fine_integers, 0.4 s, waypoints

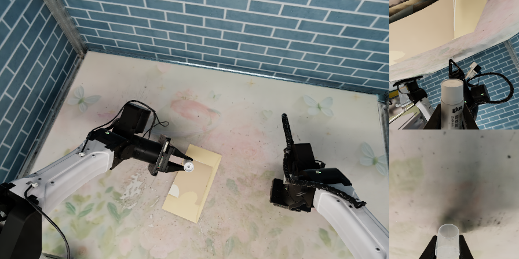R 320 -213 21, 2 3 -100, -6 -100 -3, 24. L 347 68 112, 2 -88 -47, 90 -19 39, 24. Camera 159 6 763, 41 8 -91, 19 -98 0
31955,-21291,2136,-31143,936,-293,2398,34717,6835,11218,17968,11424,-6610,2434

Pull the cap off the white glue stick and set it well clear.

31568,-21703,1835,-31359,1120,-31,1153,34849,6249,13288,17671,11170,-6718,1246
